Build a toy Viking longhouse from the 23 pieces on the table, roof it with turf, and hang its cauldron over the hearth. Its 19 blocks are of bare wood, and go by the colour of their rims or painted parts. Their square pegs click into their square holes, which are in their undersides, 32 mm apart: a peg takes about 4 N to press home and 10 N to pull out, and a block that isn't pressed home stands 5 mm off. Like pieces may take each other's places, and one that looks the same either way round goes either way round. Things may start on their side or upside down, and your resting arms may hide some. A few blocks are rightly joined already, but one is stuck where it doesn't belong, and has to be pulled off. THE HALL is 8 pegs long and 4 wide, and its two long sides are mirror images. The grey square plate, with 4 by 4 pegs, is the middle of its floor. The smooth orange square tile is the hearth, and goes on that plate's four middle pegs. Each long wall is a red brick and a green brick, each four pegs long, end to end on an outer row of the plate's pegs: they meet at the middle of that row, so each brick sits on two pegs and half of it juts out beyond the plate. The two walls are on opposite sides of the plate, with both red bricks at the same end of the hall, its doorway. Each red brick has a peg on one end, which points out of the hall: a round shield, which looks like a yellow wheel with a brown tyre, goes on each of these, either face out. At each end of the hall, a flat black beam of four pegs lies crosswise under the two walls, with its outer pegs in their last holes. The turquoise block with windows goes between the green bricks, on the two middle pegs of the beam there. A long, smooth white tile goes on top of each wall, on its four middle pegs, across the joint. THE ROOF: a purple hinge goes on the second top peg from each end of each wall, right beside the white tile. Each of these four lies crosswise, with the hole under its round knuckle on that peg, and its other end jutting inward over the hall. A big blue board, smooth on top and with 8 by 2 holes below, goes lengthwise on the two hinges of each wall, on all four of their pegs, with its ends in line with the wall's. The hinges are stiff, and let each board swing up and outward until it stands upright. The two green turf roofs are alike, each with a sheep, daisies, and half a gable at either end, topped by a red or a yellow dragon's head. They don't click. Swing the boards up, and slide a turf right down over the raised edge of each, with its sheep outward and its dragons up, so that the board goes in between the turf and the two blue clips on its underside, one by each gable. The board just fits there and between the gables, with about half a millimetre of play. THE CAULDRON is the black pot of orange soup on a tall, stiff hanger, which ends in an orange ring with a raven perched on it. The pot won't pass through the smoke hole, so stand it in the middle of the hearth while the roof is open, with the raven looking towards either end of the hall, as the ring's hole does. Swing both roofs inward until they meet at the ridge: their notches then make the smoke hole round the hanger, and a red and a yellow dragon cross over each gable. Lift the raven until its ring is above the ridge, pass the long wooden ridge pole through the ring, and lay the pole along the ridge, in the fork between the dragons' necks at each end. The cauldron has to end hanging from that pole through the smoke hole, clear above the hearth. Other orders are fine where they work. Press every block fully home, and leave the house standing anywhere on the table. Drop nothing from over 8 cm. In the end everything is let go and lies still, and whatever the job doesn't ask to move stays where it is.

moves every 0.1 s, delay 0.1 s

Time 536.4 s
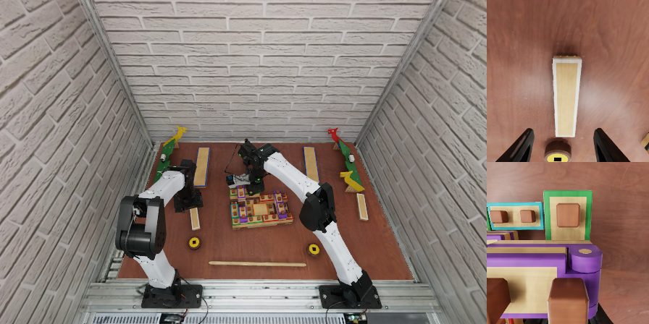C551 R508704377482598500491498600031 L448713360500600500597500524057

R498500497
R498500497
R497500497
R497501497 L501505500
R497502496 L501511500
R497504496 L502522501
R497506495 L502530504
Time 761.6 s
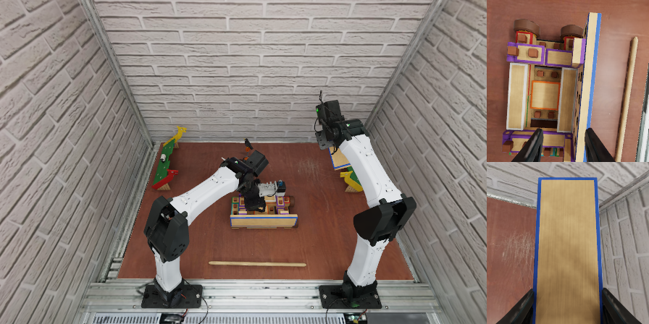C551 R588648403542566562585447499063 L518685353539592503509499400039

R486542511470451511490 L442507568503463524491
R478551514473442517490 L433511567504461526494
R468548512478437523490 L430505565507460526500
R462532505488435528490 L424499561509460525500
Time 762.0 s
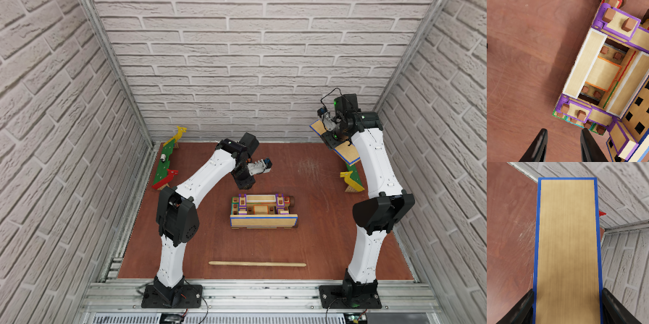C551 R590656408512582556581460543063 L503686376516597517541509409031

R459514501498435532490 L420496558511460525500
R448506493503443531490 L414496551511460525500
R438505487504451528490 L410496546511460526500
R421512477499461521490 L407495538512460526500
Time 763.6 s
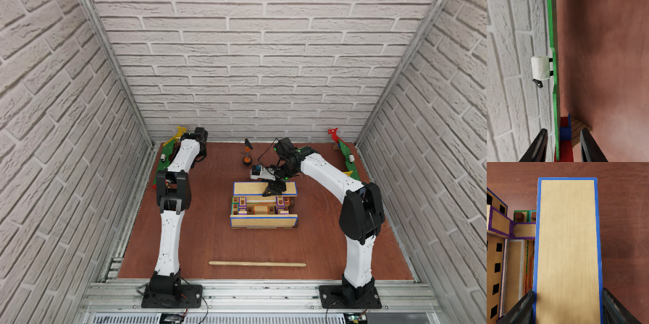C551 R520693372445584499500501600063 L421702414427566517567574498031

R495509494501500503490 L494488501504499504500
R498502497501500503490 L495486500503499504500
R498498496501500503490 L495486499503499504500
R499496494 L494485499503498504500
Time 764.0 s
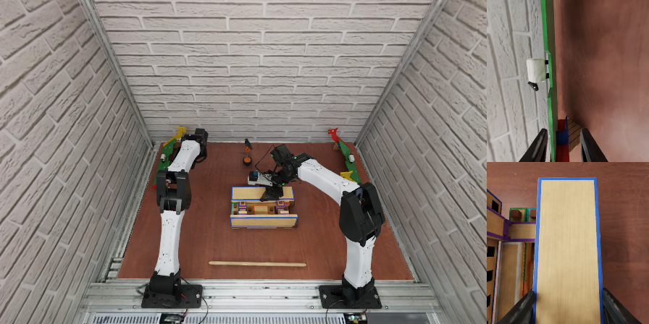C551 R519698371445584501500499600063 L421703414427566518567574498031

R500496493 L494485499503498504500
R500495492 L494485499503498504500
R500494491 L494485499503498504500
R500495491 L494485499503498504500
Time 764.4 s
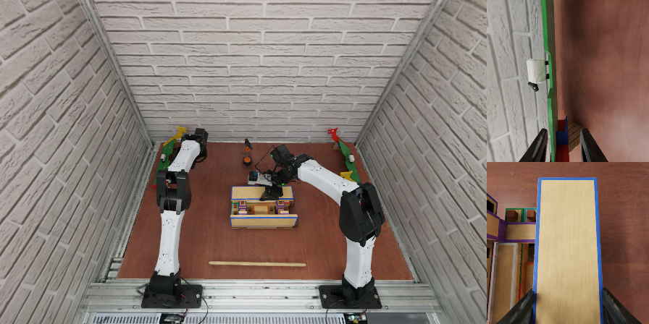C551 R518699372445583502501498600063 L421703414427566518567575498031

R501494491498500502490 L495486499503499504500
R501495490498500502490 L496487499503499503500
R501495490497499502490 L498489499
R501494490498499502490 L499490499
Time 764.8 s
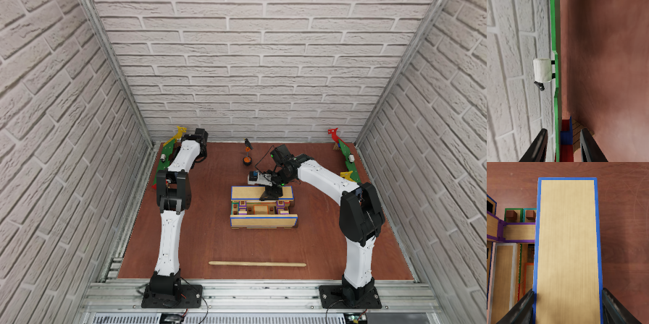C551 R518699372445583502501498600063 L420702414425563517564577499031

R500493491498499502490 L499490499
R500493491498499502490 L499491499
R500493491498499502490 L499491499
R500493491498499502490 L499491499
R500493491498499502490 L499491499
R500494491498499502490 L499491499
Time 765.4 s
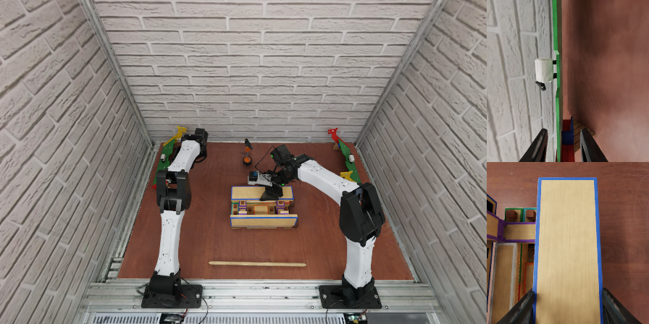C551 R518699372445583502501498600063 L420702414424563517564577499031

R500496491497499502490 L499491499
R500499492497499501490 L500492500
R499501493497499501490 L500492500
R499501494497499501490 L500493500
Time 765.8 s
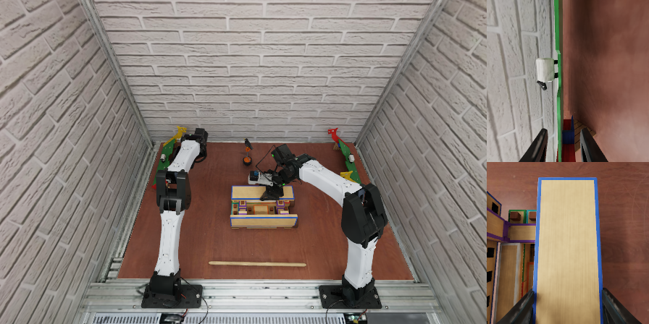C551 R519697371444583503501497600063 L420702414424563518564577499031

R499501494497499501490 L500493500
R499501494497499501490 L500493500
R499501494497499501490 L500493500
R499501494497499501490 L500492500
R499501494497499501490 L500493500
R499501495 L500493500
R499501496 L500493500
R500501498 L500492500
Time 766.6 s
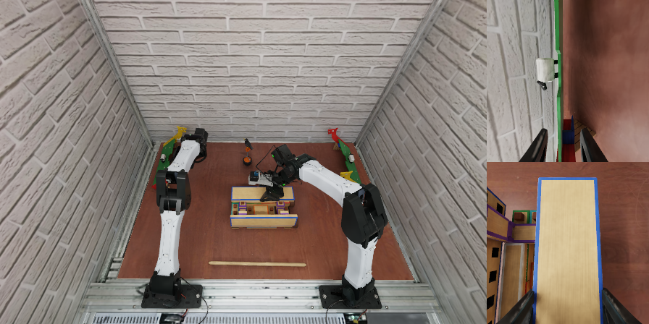C551 R519697370444583501500499600063 L420702414424563518564577499031

L500493500
L500493500
L500493500
L500493500
R500502500 L495497500
R500502500 L490500501
R500504500 L483505501501499499500
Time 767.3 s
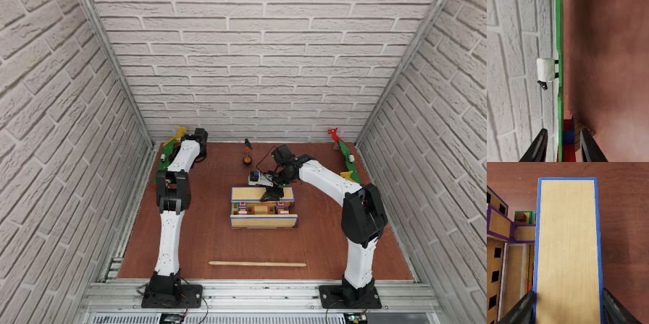C551 R519697370444583500500500600063 L420702414424563518564577500031

R500505499 L480508503
R499505500 L481509504
R499503501 L489507504
R498502502 L493505505
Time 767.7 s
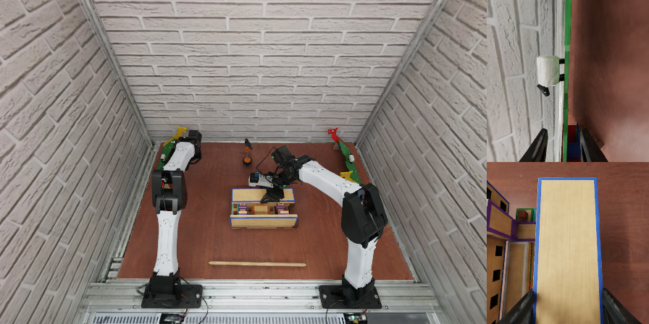C551 R519698369444583499500501600063 L413705413423562515563577501031

R497503502 L496503505
R497503503 L495504504
R497502503 L494503503
R497502503 L495501504
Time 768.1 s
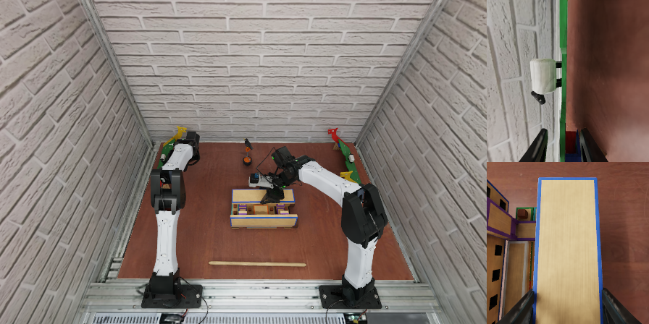C551 R519699369444583499500501600063 L411707414423562516563578501031

R497504502 L497500504
R497505502 L498501504
R497505502 L500501503
R496504503
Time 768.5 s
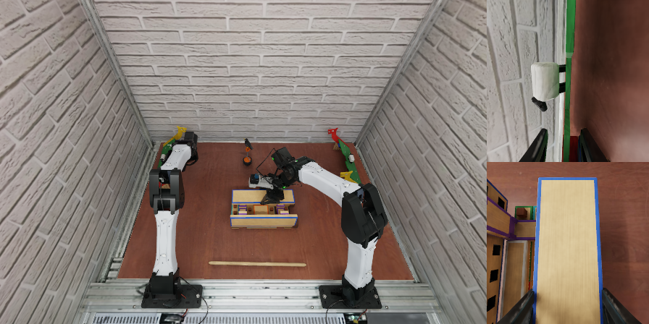C551 R519700368444583499500502600063 L409708415423562516563578501031

R496503503
R496502504
R496502503
R497502502
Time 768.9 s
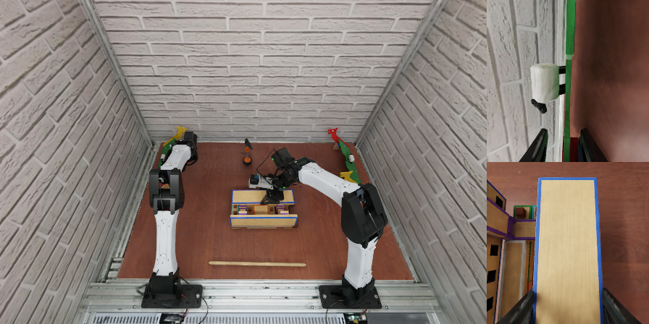C551 R519701369444583499500501600063 L409708415423562516563578501031

R497502502
R497502502
R497502502
R497502502
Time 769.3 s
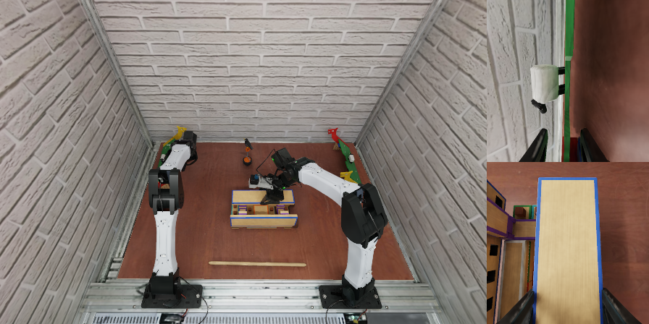C551 R519701369444583499500501600063 L409708415424563517564577501031

R497502502
R497501502
R496501503
R497501502
R497501502
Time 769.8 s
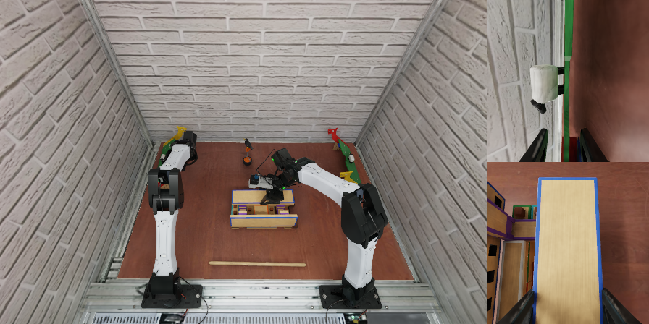C551 R519701369444583499500501600063 L409708415425563517564576501031

R497501501
R497501501
R497501501
R497501501
R497501502
R498502501
R498502501
R499502501
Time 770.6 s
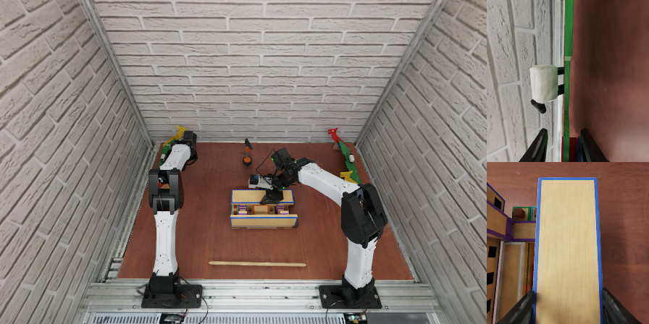C551 R519701369444583500500500600063 L409708415425563517564576501031

R499502501
R499502501
R499502501
R499502501
R499502501
R499502501
R499502501 L500500499500499501470
R499502501 L499500500500499501470
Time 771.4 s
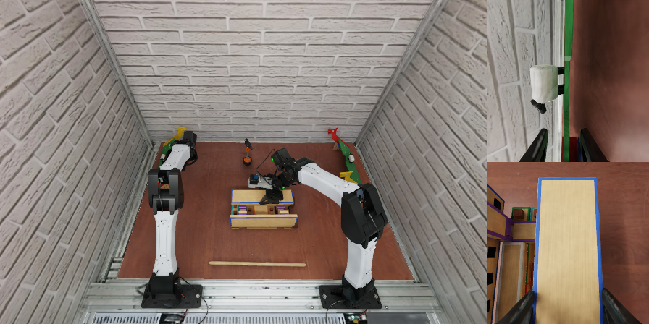C551 R518701369443582500500500600063 L409708415425563517564576501021

R499503502 L500501500500499500488
R499503502 L500500500
R500503502
R500503501
R500504501
R500504501
R500505501
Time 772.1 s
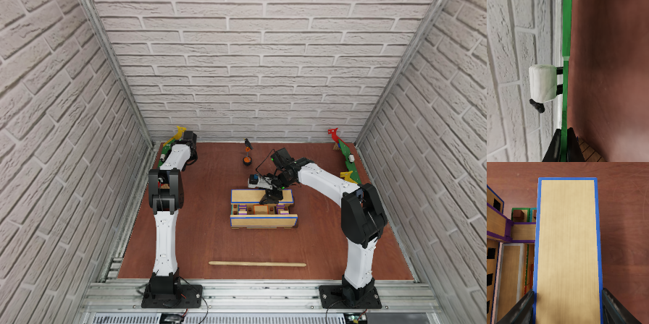C551 R518701369443582500500499600063 L409708415425563517565576501004

R500507501
R500508501
R501509500 L500501502
R501511499 L500502502
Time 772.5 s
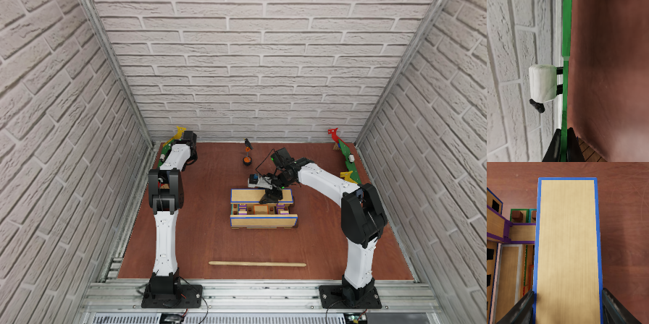C551 R518701370443582501500499600063 L409708414425564517565576501004

R501512499 L500502502
R501512498 L500502502
R501511499 L500502502
R502511498 L500502502
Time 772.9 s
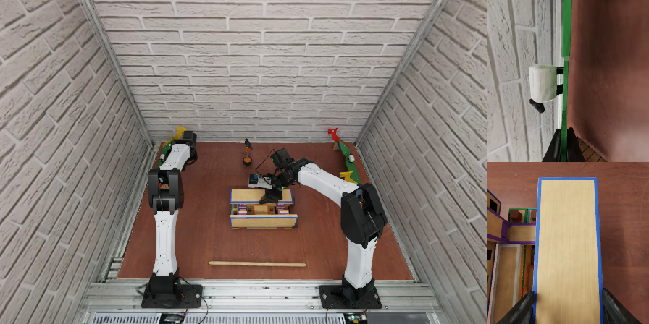C551 R518701370443582501500498600063 L409707414425564516565576501004

R502510498 L500502502
R502510498 L500502502
R502510498 L500502502
R502510498 L500502502
R502510498 L500502502
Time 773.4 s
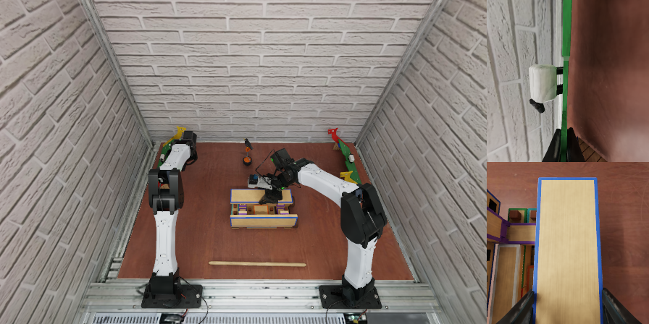C551 R518701370443582501500498600063 L409708415425564517565576501004

R502509498
R502509498
R502509498
R502509498
R502509498
R502509498
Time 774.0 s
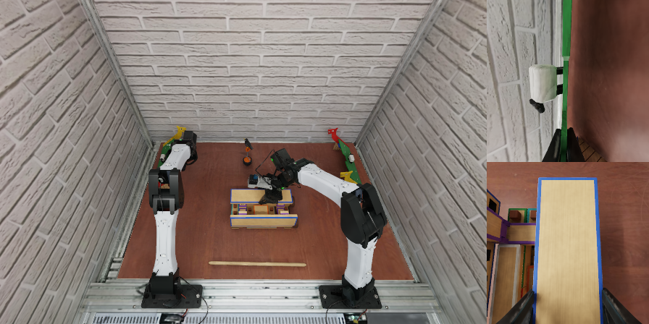C551 R518701370443582501500498600063 L409708415425563517565576501004

R502509498
R502509499
R502507499 L499497500
R502506499 L499495500
R502503499 L500487499
R502500499 L500480498
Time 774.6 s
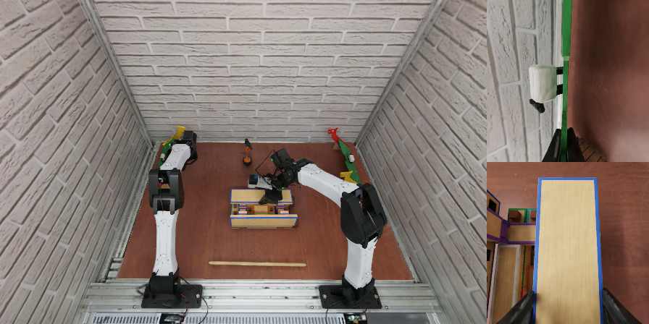C551 R518702370443582501500498600063 L409707416425563517565576502004

R502497499 L500476497
R503496499 L499477496
R503494499 L500481494
R503494499 L500486493497500501497
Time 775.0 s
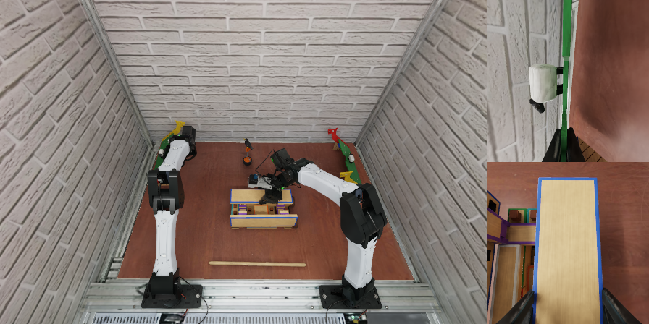C551 R518701370443582501500498600063 L409701417425563519565576503004

R503493499 L500488493
R502491500 L500488494
R501490501 L499487495
R501489502 L499488496
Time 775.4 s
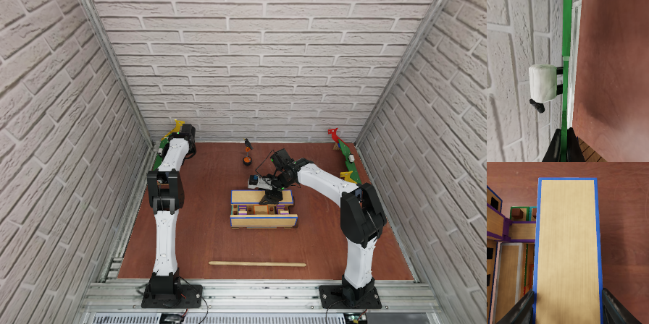C551 R518702369443582500500500600063 L409698416425563518565576502004

R501489502 L500493496
R501489502 L500496495
R501490502 L500497496
R501490502 L499496496
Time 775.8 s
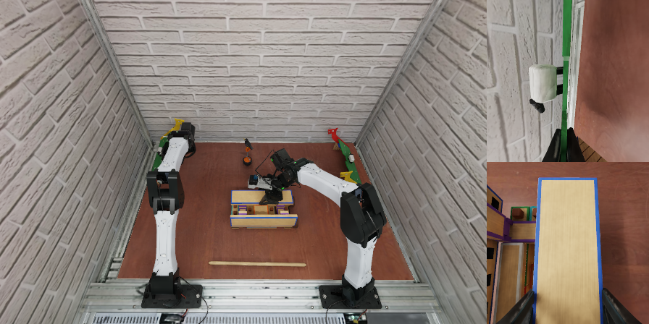C551 R518702369444583500500501600063 L409696416425563518565576502004

R501491502 L499496497
R500491503 L499496497
R500491503 L500496497
R500491503 L500496497
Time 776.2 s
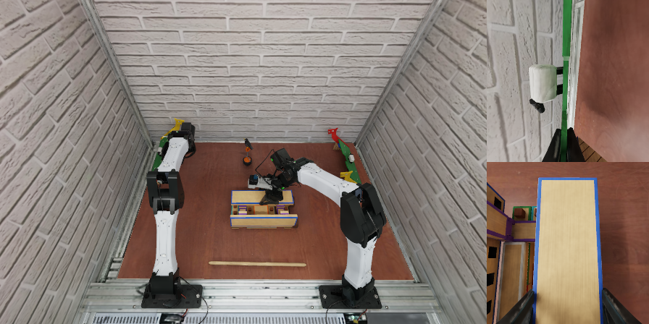C551 R518701369444583499500501600063 L409697416425563517565576502004

R500491504 L500496497
R500491504 L499496497
R500491504 L500496497
R500491504 L499496497
R500491504 L500496498
R500492504 L499496498
R500495503 L500496498
R501498501 L499496498
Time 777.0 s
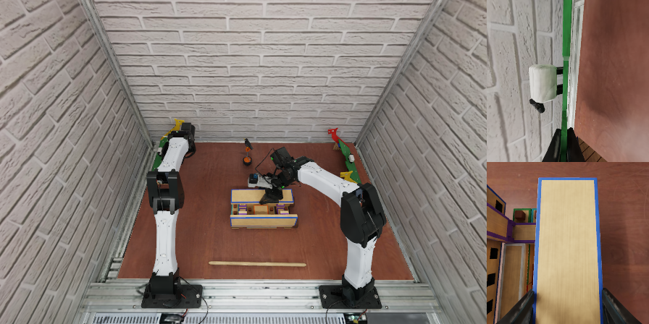C551 R518700369444583499500501600063 L409696415425563517565576502004

R500500500 L499496498
R500501500 L499496498
R500502500 L500496498
R501503501 L500496498
R501503501 L499496498
R501504501 L499496498
R500504500 L499496499
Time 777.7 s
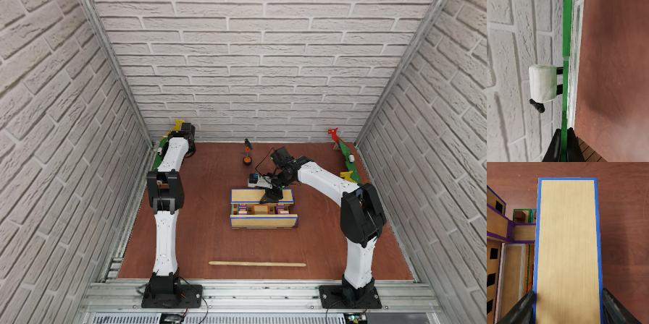C551 R518700369444583499500501600063 L409697415425564517565576501004

R500504500 L499496499
R500504500 L499496499
R500504500 L499496499
R501504500 L499496499
R501504500 L499496499
R501503499 L499496499
R501502499 L499496499
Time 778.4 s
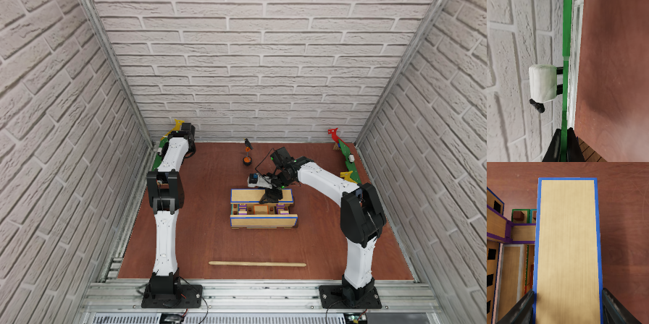C551 R518700369443582500500500600063 L409697415425564517565576501004

R501502499 L499496499
R501503499 L499496499
R501503499 L499496499
R501502499 L499496499
R501503499 L499496499
R501503499 L499496499
R501503499 L499496499
R501503499 L499496499
R501503498 L499497499
R501502498 L500497499
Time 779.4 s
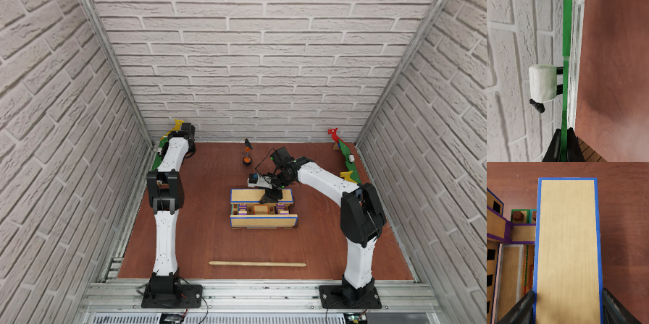C551 R518700370443582500500500600063 L409696415424563517564577501004

R501502499 L500497500
L500498500
L500498500
L500497500
L500497500
L500497500
L500498500
L500498500
L501498500
R501501500 L501498500
R501502499 L500498500
R501502499 L500498500
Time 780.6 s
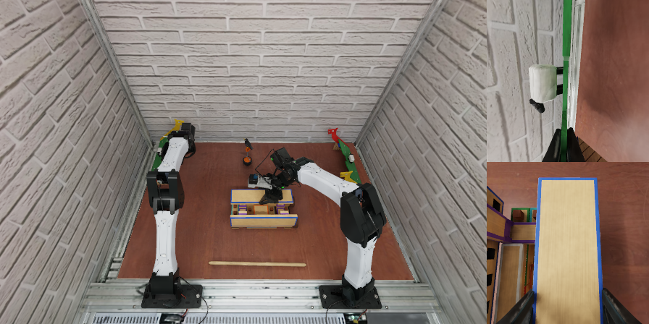C551 R518701369444583500500500600063 L409696415424563517564577501004

L500498500
L500498500
L500498500
R500500501 L500498500
L500498500
R500501500 L500498500
R500502500 L500498500
R500504500 L500498500
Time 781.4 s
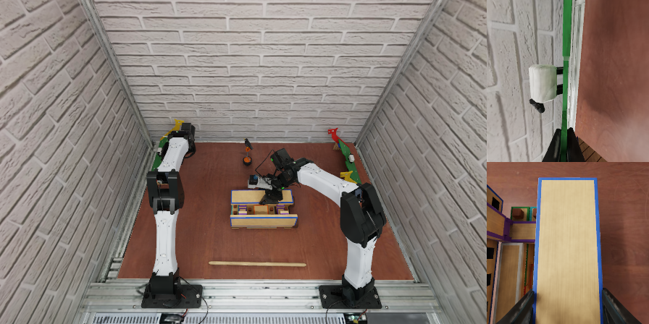C551 R518702369444583500499500600063 L409696415424563517564577501004

R500504500 L500498500
R500505500 L500498500
R500505500 L500498500
R500504500 L500498500
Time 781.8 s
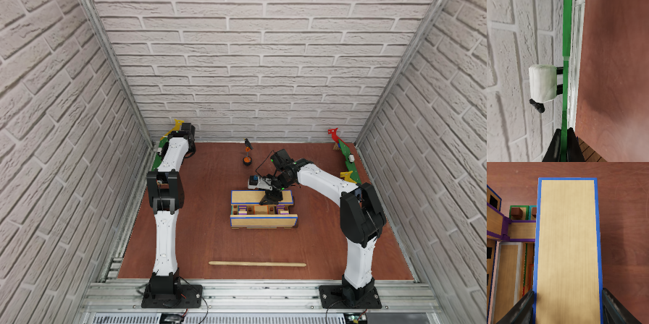C551 R518703369443582500500500600063 L409696415424563517564577501004

R500504500 L501498500
R500503500 L501498500
R500503500 L500498500
R500503500 L500498500
R500503500 L500498500
R500502500 L500498500
R500502500 L500498500
R500502500 L500498500
L500498500
L500498500
L500498500
L500498500
L500498500
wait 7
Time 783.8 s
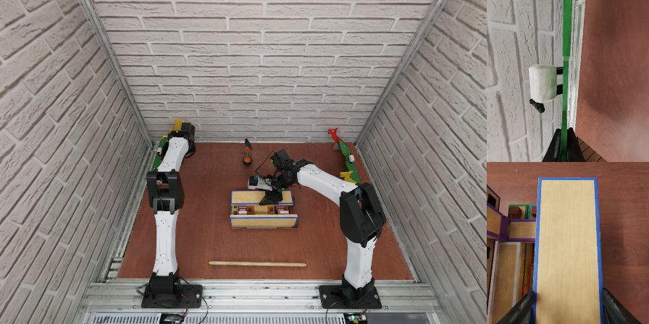C551 R518703369443582500500500600063 L409696415424563517564577501004

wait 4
R502504498499500499490
R505508496498501497490
R511516492496501493490
R518525487493501489490
R525535482490501485490
R532544476487502480490
R538553471485502476490
R545562466482502472490
R553571460480502468490
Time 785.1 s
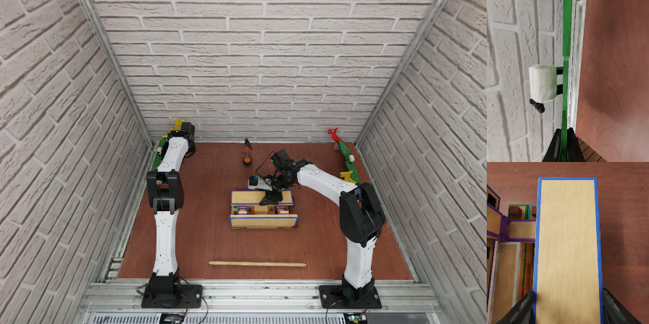C551 R518703369443582500500500600063 L409696415424563517564577501004

R560580455477502463490
R566585451475503460490
R572591446473503456490
R574590445473503455490
R577593443472503454490
R576592443472503454490
R576592443472503454490
R574591444473503456490
R571590445473503458490
R564588447473503461490
R558586449474502465490
R556585450474502467490
R553584451474502468490
R553584451474502468490
R553584451474502468490
R550580453475502470490
R548575456477502471490
R540564463480502476490
R533552470484502480490
R525539478488501485490
R517528485492501490490
R511520490495501494490
R504509497499500498490
R502505499500500499490
R500501501501500501490
R500501501501500500515
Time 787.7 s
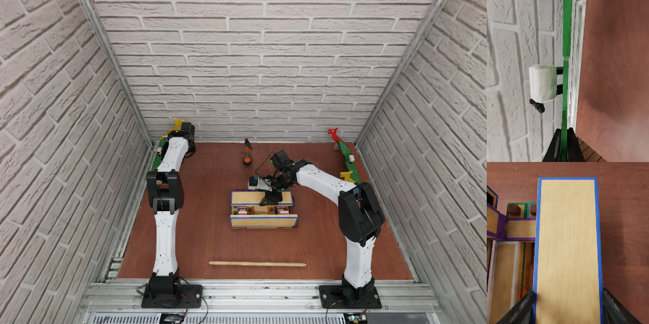C551 R518704369444583499500501600063 L409696415424563517564577501004

R500502501501500500515
R500502501501500500514
hold
R502496498
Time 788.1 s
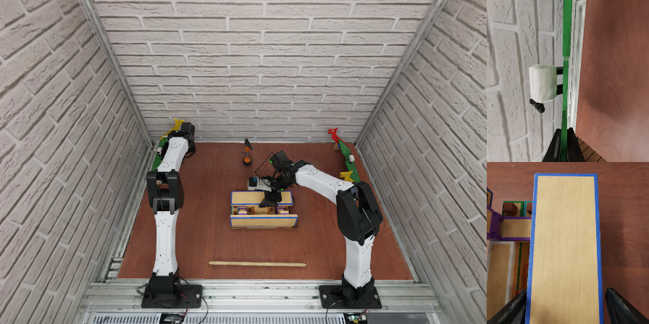C551 R518706370444583499499500600076 L409696415424563517564577501004

R502495498
R502495498
R501494499
R502494499
R502494499
R501494499
R502494499
R501494499
R501494499
R502494499
R502494499
R502494499
R501494499
R502494499
R502494499
R501494499
R501494499
R501494499
R501494499
R501494499
R502494499
R502495499
R501495499
R501495499
R501495499
R502495499
R502495499502501498511
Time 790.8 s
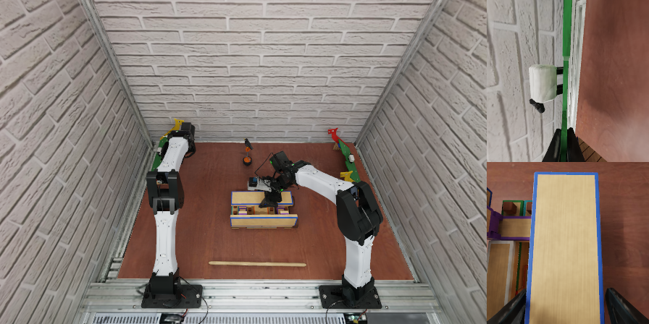C551 R518706370444583499499500600077 L409696415424563517564577501004

R502496500503502496511
R502498502507503491506
R503500504511504487500
R502501504514504483500
